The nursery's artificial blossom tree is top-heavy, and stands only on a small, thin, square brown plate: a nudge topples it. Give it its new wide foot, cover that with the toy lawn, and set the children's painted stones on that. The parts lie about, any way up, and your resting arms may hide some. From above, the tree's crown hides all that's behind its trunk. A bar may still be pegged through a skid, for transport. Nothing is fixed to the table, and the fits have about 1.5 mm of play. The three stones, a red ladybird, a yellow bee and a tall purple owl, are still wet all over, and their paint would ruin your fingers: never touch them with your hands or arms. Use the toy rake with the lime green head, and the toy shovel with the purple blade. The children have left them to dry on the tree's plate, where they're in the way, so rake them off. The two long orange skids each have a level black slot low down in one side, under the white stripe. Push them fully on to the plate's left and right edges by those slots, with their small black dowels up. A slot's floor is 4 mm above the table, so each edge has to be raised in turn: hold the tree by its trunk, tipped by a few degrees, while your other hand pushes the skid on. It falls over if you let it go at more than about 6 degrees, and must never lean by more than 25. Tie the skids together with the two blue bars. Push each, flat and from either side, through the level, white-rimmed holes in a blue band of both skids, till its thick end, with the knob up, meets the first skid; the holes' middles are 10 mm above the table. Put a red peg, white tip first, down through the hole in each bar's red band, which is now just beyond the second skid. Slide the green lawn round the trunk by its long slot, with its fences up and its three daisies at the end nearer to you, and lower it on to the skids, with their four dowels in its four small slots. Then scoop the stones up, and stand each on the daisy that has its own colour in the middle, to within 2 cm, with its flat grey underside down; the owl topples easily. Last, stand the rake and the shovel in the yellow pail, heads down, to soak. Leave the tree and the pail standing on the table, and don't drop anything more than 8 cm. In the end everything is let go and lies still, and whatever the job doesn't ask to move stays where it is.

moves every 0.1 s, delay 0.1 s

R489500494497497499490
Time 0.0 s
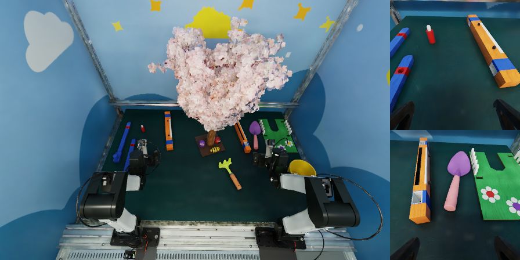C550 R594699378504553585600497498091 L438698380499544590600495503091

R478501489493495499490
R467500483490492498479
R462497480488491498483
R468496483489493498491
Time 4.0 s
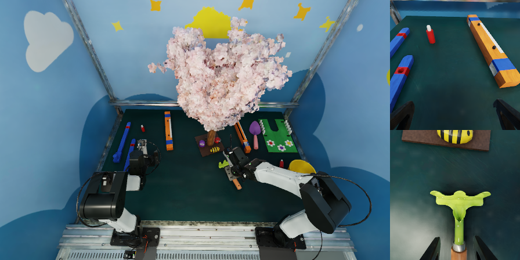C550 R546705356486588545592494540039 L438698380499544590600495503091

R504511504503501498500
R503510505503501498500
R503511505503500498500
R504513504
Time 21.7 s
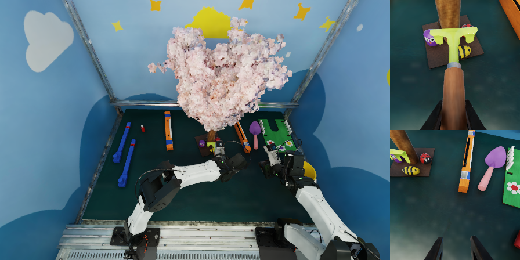C550 R583684356475565572595500532032 L529691364496567574600500506022

L505502509
L504502510
L504502511
L504502509
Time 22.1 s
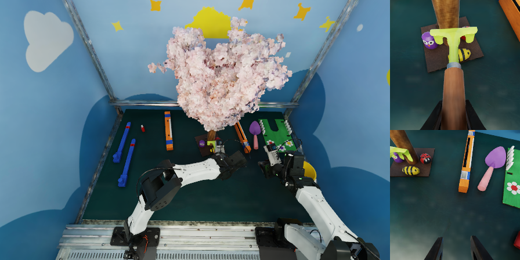C550 R583684356476565572595500532032 L529691366496567574600499505022

L504502506
L504502503
L504501501
L504501501
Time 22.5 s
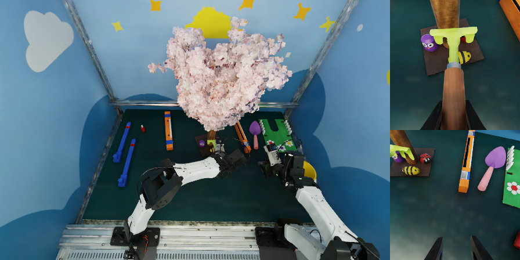C550 R583684356476565572595500532032 L529691368497567574600500505022

L504502501
L504501501
L503501501
hold
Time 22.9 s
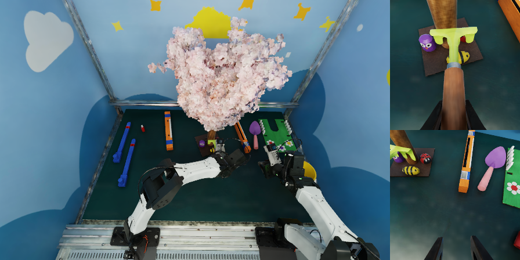C550 R583684356476565572595500532032 L530692368497568574600500504022

hold
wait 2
L500509501501499500490
L500517502503499500490
L500525503504498500490
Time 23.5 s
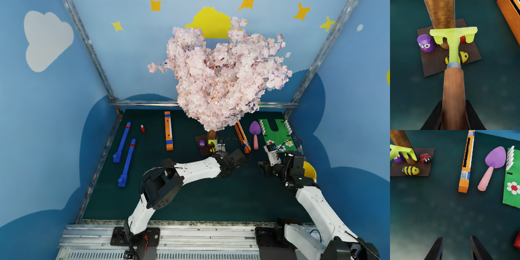C550 R583684356476565572595500532032 L531692369498567574600499504022

L497531502504498501490
L496528502504498501490
L496522502504498501490
L497511501504498500490
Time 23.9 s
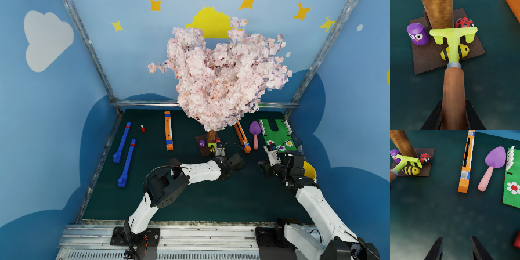C550 R583684356476565572595500532032 L531701369498567575600499504022

L497504501504498501490
L494503499503498502490
L493504499502498502490
L492504498502498503490
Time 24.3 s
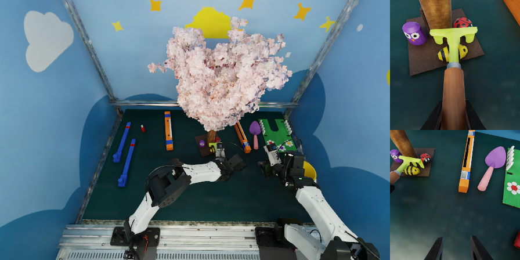C550 R583684356476565572595500532032 L532702370499565576600497504022

L492505498501498503490
L491504493501502503490
L490502490501505502490
L490500485500508501490
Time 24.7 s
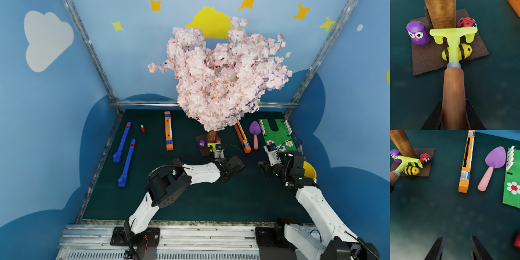C550 R583684356476565572595500532032 L530704370497563578600499505022

L493497481498511500490
L496495478497513499490
L498495476497515498490
L499495472497517498490
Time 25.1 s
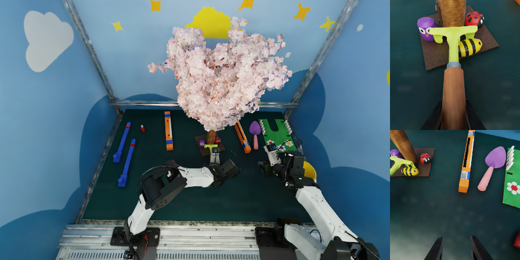C550 R583684356476565572595500532032 L524705366500562579600501499022

L500495470497518498490
L501495466497518497490
L501496462497518497490
L501497459497518497490
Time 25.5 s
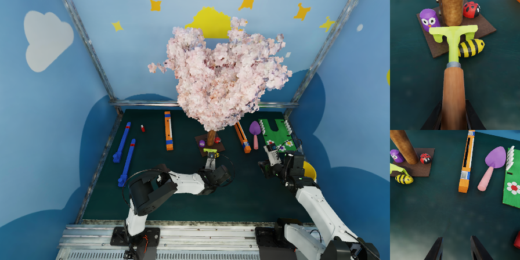C550 R583684356476565572595500532032 L519705359509562578599502487022

L500498459497517497490
L500497459497515497490
L499495460497513496490
L497494460498511496490
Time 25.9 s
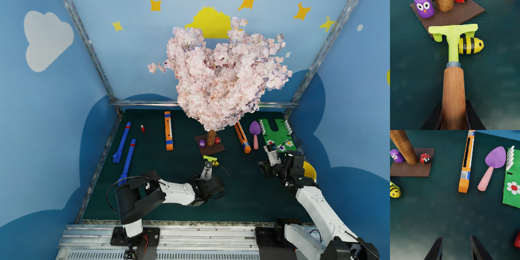C550 R583684356476565572595500532032 L516706347518563575597503475022

L495495460498510496490
L493494462498508496490
L491495463498507496490
L494494475498504497490
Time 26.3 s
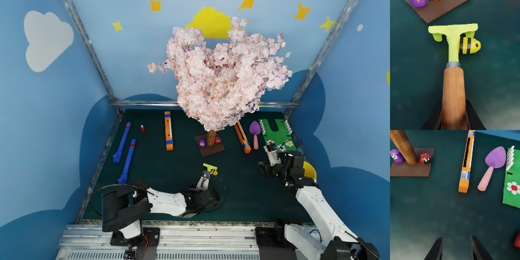C550 R583684356476565572595500532032 L512706335525564573594502465022

L493495478498503497490
L492495480499502497490
L490496477499502498490
L493495483
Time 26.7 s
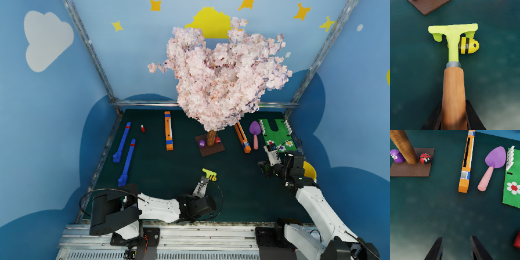C550 R583684356476565572595500532032 L510705328529564571592501461022

L494495487
L493496489
L493496488
L494496488499501498490
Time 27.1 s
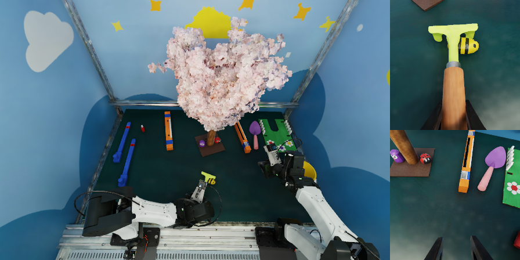C550 R583684356476565572595500532032 L508705324530564571592501460022

L494496489
L494496489
L494497489
L496497492
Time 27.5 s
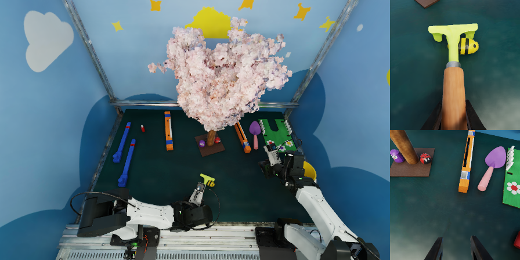C550 R583684356476565572595500532032 L507705321531564570591501459022

L497497495
L498496497
L498496497
L499496497
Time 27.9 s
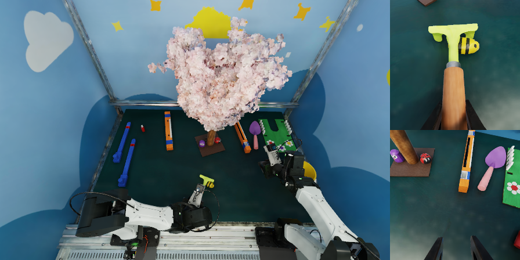C550 R583684356476565572595500532032 L506705320530565570592501460022

L499497498
L499498499
hold
hold
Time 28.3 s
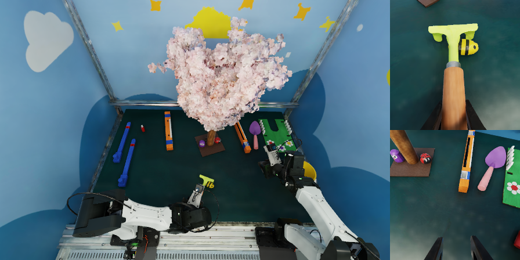C550 R583684356476565572595500532032 L506704319531564570592499460022

hold
hold
L503492505
L505483510
L507466511
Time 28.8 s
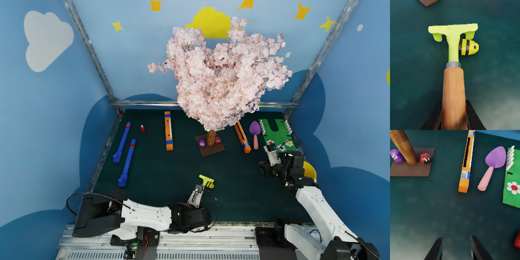C550 R583684356476565572595500532032 L505704320531564570592500460022

L510452511
L520444516498498500490
L526446523496494502490
L532454531494491505490
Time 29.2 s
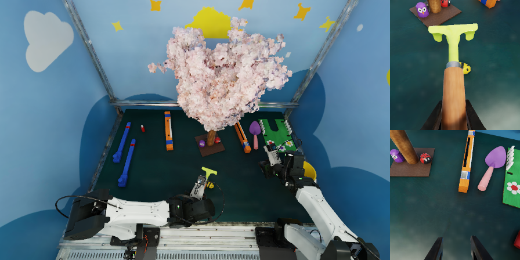C550 R583684356476565572595500532032 L510687324532562572593496463022

L532463534493490506490
L527478533492489506490
L523487531492489505490
L522494529492490504490
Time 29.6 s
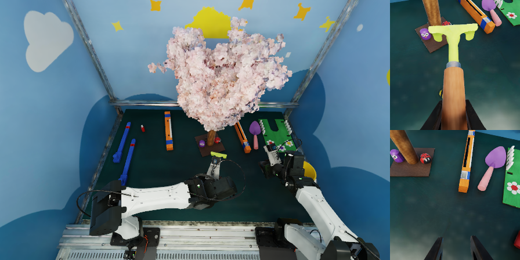C550 R583684356476565572595500532032 L523672335522564574596496474022

L514499520493493504490
L516502523494492502490
L518503527494491502490
L520503528494491501490
